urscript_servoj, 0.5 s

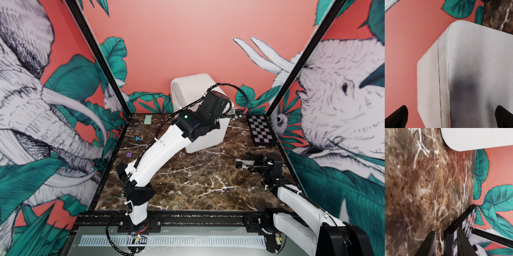R joints 2 60 19 10 -11 -90, 313 -262 100, 83 20 -52, 53 2 85, 21. L joints -51 110 131 -50 -30 61, 386 -37 397, 86 -28 -43, -47 -10 -88, 96. Camera -50 62 790, 64 -1 -77, 0 -100 1
servoj([0.0319, 1.0478, 0.3305, 0.1728, -0.1909, -1.5691]) # right
rq_move(199) # right
servoj([-0.8911, 1.9133, 2.2904, -0.8800, -0.5230, 1.0591]) # left
rq_move(0) # left

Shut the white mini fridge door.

halt
